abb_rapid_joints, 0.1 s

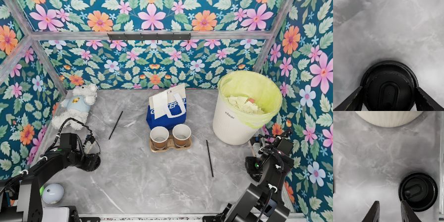R joints -42 69 45 -49 -18 -39, 216 -432 93, 39 2 -92, 1 -100 -2, 31. L joints 6 79 35 -25 10 23, 275 305 25, 37 -13 -92, -33 -94 0, 72. Camera -113 -57 895, 62 -1 -78, -1 -100 0
T_ROB_R: MoveAbsJ [-41.7,69.2,45.3,-49.1,-17.7,-39.3], vmax, fine, tool0;
T_ROB_R: g_MoveTo 30.6;
T_ROB_L: MoveAbsJ [5.6,78.5,34.8,-24.7,10.3,23.1], vmax, fine, tool0;
T_ROB_L: g_MoveTo 71.6;

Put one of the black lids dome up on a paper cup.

T_ROB_R: MoveAbsJ [-45.9,72.8,50.1,-56.3,-14.0,-45.2], vmax, fine, tool0;
T_ROB_R: g_MoveTo 30.0;
T_ROB_L: g_MoveTo 67.1;
